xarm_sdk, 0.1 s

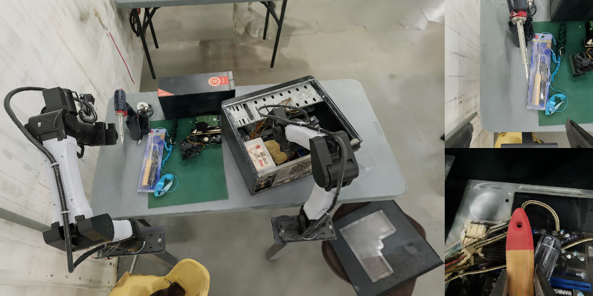R 352 -355 66, 31 -63 -71, -91 -40 -4, 24. L 268 355 307, 46 -1 -89, -1 -100 0, 92. Camera -187 -2 979, 50 -3 -87, -7 -100 -1
right.set_servo_cartesian([352.0, -354.7, 65.5, -176.6, -44.3, -68.5])
right.set_gripper_position(223)
left.set_servo_cartesian([267.9, 354.6, 306.5, 179.9, -27.4, -0.3])
left.set_gripper_position(850)

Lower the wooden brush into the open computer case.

right.set_servo_cartesian([348.0, -356.3, 62.6, -178.0, -44.4, -67.5])
right.set_gripper_position(0)
left.set_servo_cartesian([267.9, 354.6, 306.6, 179.9, -27.5, -0.3])
